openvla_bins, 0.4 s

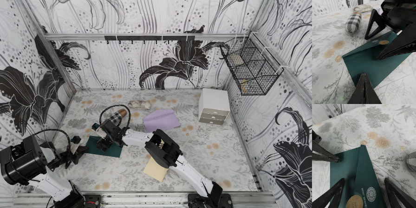R -313 214 943, -68 28 68, 40 -63 67, 87. L -398 255 914, 56 -14 81, 75 51 -43, 0. Camera 878, 0 -64 -77

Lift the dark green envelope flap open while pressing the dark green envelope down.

135 118 136 176 134 119 243 128 128 128 128 128 128 0
